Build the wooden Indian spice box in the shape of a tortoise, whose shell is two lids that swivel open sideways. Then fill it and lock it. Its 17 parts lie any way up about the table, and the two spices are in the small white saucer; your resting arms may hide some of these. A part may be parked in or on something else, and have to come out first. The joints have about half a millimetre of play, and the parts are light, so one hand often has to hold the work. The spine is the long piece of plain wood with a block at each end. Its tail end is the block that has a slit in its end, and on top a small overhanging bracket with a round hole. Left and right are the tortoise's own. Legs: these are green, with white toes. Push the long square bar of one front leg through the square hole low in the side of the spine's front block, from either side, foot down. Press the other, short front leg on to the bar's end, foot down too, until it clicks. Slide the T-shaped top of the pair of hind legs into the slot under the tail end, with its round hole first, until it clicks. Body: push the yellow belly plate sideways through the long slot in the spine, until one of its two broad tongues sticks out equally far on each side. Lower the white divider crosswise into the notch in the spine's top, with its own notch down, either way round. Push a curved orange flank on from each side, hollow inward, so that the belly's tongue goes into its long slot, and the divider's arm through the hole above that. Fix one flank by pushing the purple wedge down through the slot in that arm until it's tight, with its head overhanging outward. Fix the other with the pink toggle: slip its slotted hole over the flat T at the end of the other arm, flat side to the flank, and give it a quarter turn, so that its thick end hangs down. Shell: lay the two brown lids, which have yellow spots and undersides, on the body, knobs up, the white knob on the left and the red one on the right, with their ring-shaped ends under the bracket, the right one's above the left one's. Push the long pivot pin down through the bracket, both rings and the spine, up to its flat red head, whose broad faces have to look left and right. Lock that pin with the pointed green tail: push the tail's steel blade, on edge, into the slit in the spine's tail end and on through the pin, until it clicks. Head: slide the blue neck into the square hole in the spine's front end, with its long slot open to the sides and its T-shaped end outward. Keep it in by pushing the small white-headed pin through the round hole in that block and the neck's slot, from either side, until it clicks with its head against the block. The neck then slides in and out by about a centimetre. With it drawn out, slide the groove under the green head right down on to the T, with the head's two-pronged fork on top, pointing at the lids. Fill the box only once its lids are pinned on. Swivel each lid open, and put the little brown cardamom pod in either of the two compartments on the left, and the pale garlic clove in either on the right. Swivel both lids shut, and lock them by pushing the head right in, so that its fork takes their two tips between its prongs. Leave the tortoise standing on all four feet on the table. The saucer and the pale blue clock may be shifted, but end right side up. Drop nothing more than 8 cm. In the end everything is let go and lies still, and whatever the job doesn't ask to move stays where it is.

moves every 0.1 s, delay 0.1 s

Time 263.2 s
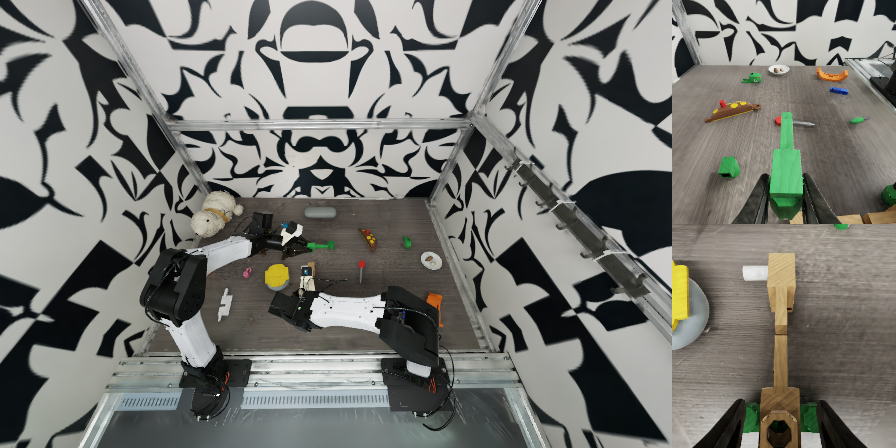C551 R479686320497581558600500506052 L478663356596527499500498400021

R500508504
R500508504
R501508503
R501507503
R501503501
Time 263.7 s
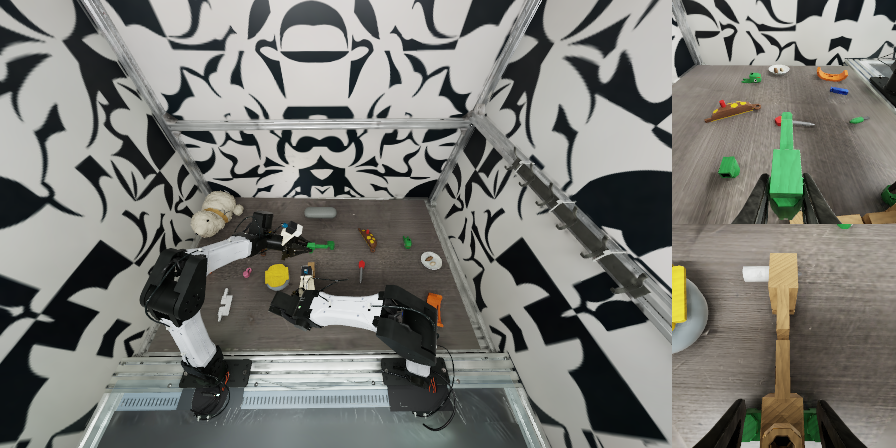C551 R478688321497581558600499506052 L478664356596527499500498400021

R500501501
R500500500500500500460
R500500500500500500460
R500500500500500500467
R501500500500500500475
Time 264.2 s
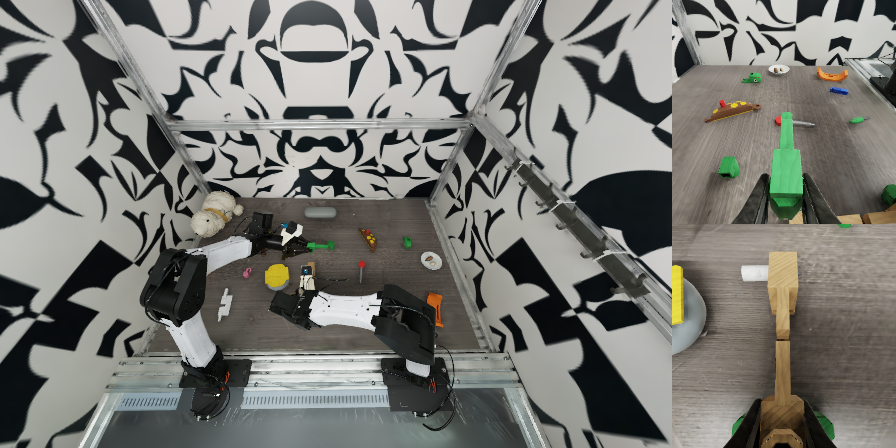C551 R478688321497581559600500505025 L478664356596527499500498400021

R501501500500500500475
R501500500500500500475
R501492500
R501485499
R515482502502501500490
R527479505506503500490
R537470508508504501490
R538461510511505501490
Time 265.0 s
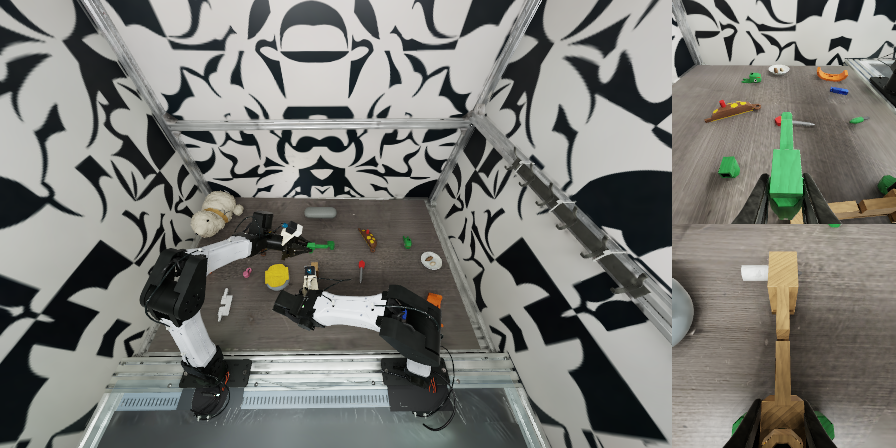C551 R483687321499581558600498505026 L478664356596527499500498400021

R526459512511504503490
R524458513513504503490
R527460513513504501490
R528463512512504500490 L489503502500500501490
R525464511512504501490 L478506504501500502490
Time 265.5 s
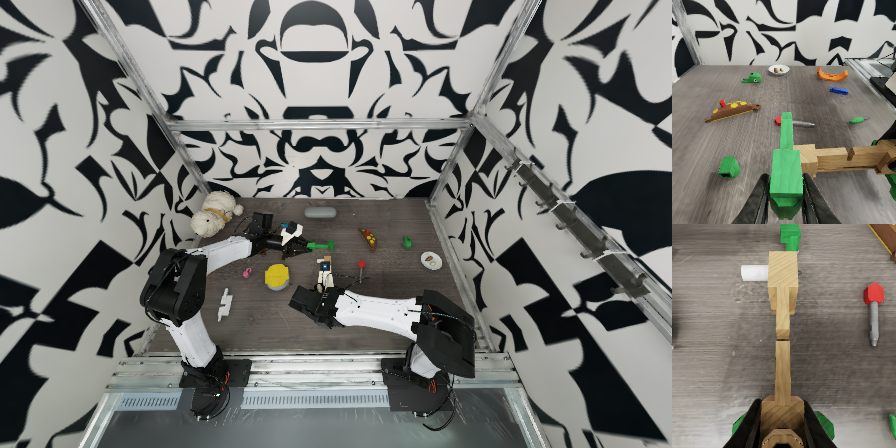C551 R495679323501578563600499501026 L478664356596527499500498400021

R516471509510503501490 L466508503
R509478507508503501490 L456508500
R505482507507502501490 L462507494498502500490
R503483506507502501490 L480516489497504499490
R503483506507502501490 L496525487497505498490
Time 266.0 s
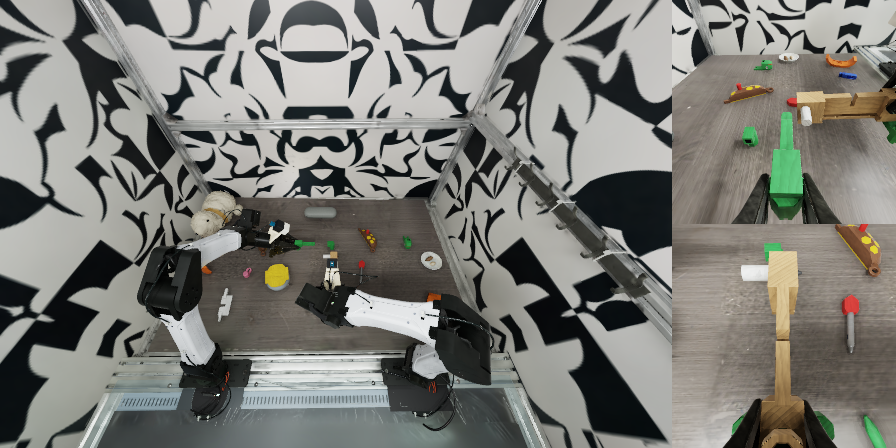C551 R499675324502575566600498499026 L464667361595531504503502400021

R503483506507502501490 L513527487497504497490
R502484505506502502490 L522523487497503496490
R500486504505501502490 L526516488498503496490
R499491503503501502490 L524509494499501496490
R498496502 L513505498499500497490
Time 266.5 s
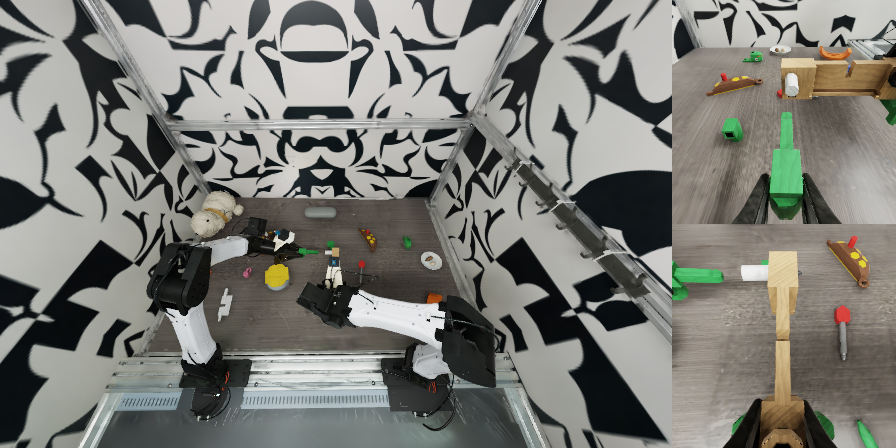C551 R500671325503572570600498497026 L470675357595530499499500400021

R497498501 L510504498
R497498500 L510504497
R497499500 L511506495
R498499500 L511507493497500499490
L510507495
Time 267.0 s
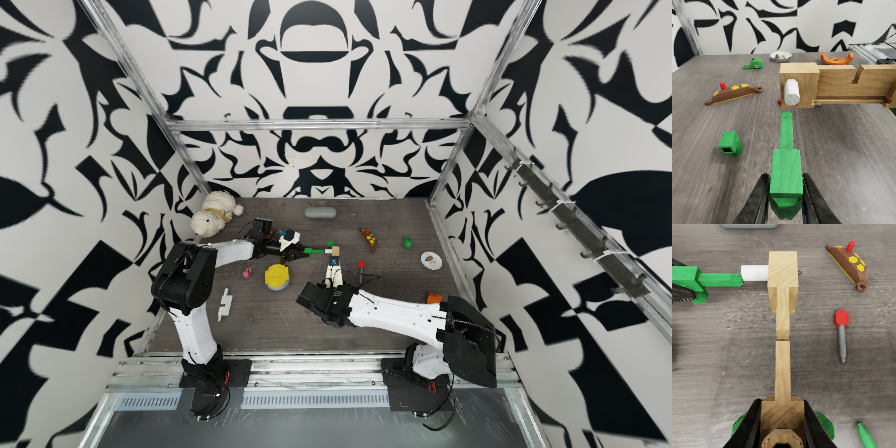C551 R500671325503571570600499497026 L476675357596527499499501400021

L508507495
L508507496
L506507495
L504507495
L501508495497499501490
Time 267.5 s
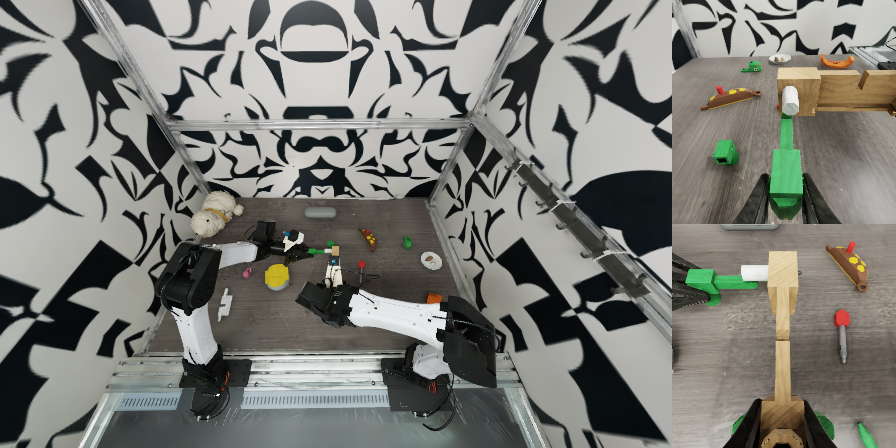C551 R500670326503571571600499497026 L478675357596526500499501400021

L500508495497499501490
L500508495
L500508495
L500506496
L500503497
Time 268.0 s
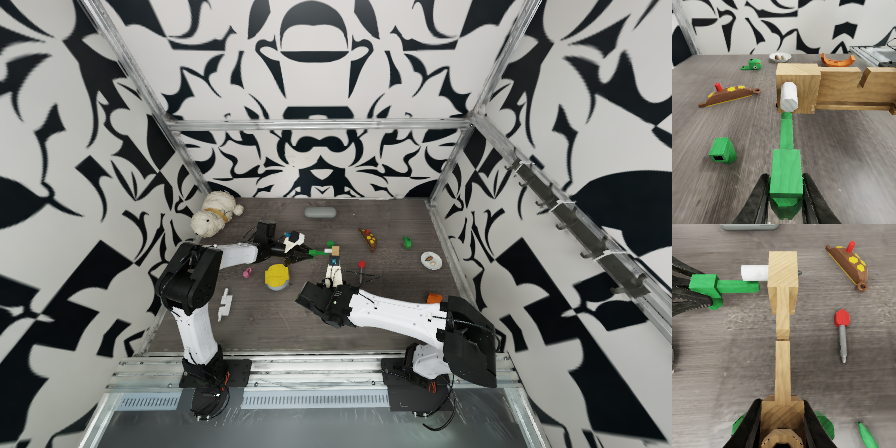C551 R500670326503571571600500497026 L479677356596527500500499400021

hold
hold
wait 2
L503499500
L506499500501501499490
L505499500
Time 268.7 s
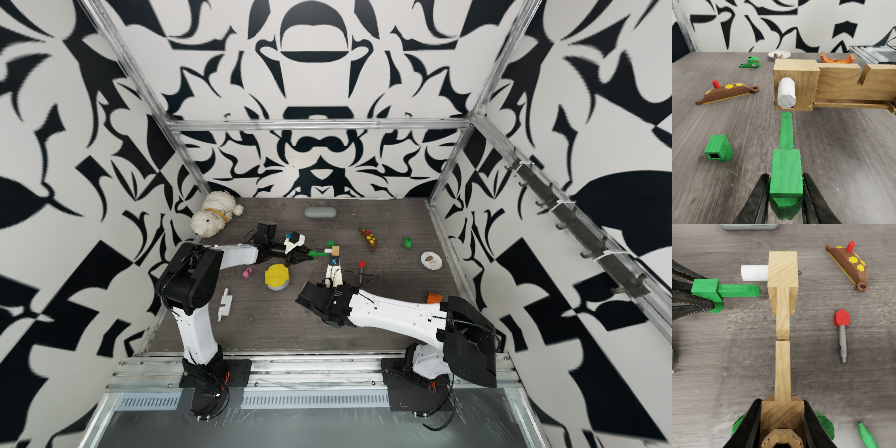C551 R500670326503571570600500497026 L479677356596527500500499400021

L506499500
L506500501500501499490
L505500501
L503501501
L501499502
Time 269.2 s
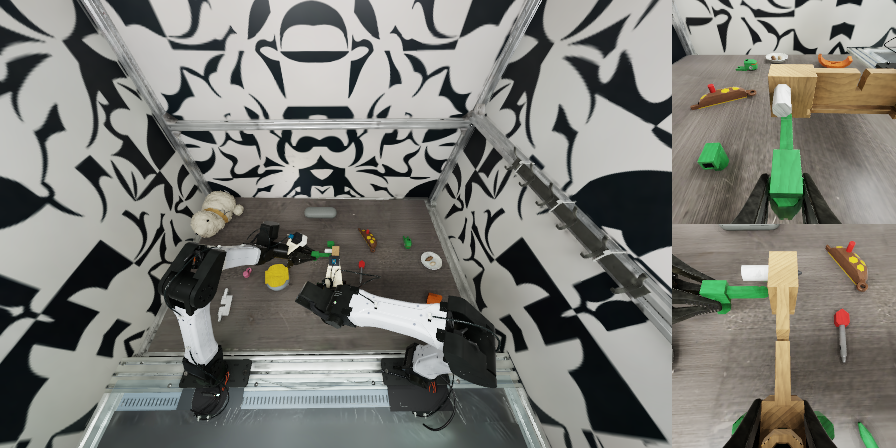C551 R500670326503571570600500497026 L481677355596526498499499400021

L501498503
L501498502
L501498502
L500499502
L500499502
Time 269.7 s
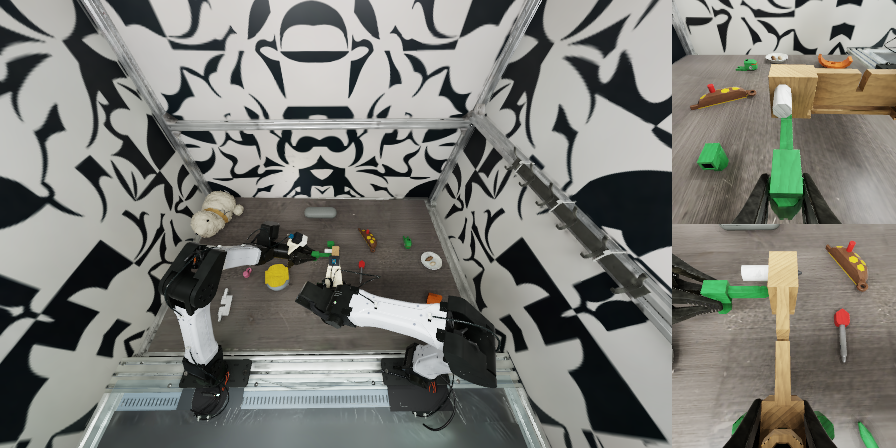C551 R500670326503571570600500497026 L481677355597526498499499400021

L500498502
L500497502
L500497502
L500498501
hold
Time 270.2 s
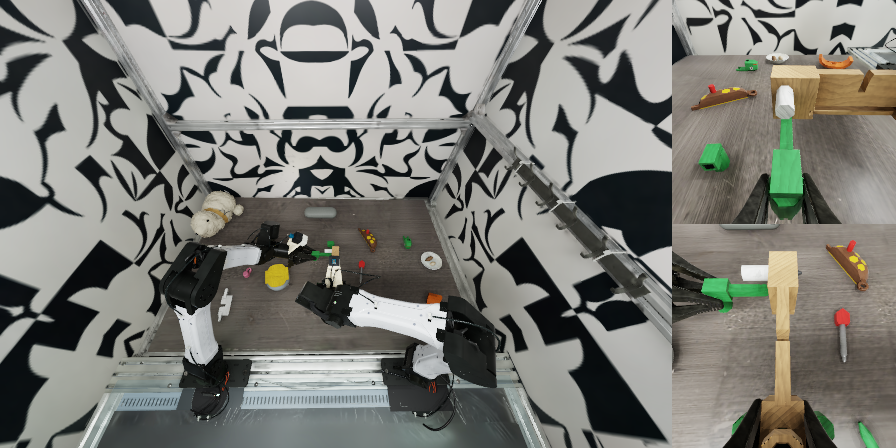C551 R500670325503571570600500497026 L482677356597526499499499400021

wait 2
L501500500
L502500500
L503500500
L504500499
L505500499
L506500499
L506501500
L505501500
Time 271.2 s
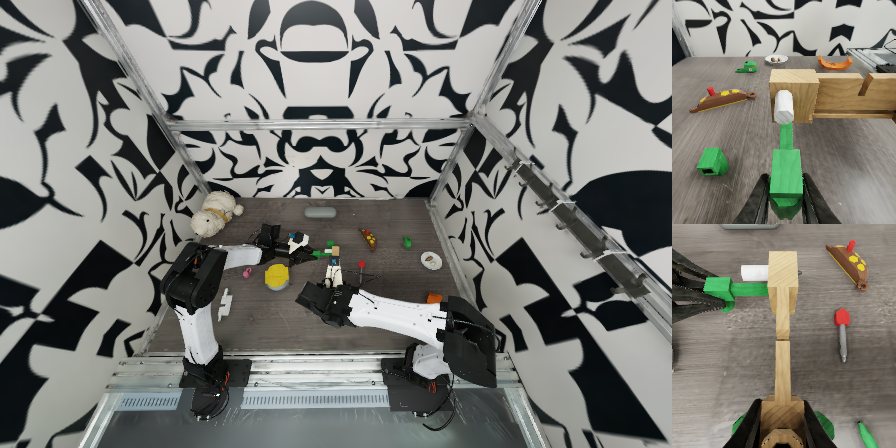C551 R500670325503571570600499497026 L483677356597526498498499400021

L504501501
L504500501
L503500501
L502500501
L502500501
